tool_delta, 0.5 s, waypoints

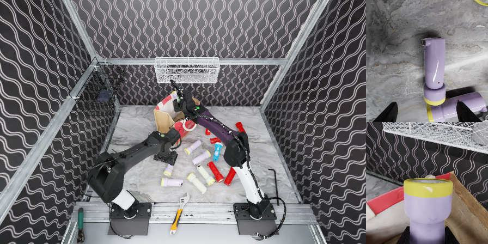R -29 634 679, -31 42 85, 93 -3 35, 36. L -89 790 362, 2 100 9, 95 1 -31, 70. Camera 891, 0 78 63, 100 0 0

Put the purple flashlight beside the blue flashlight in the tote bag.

R510498502501506502464 L500500500500500500499
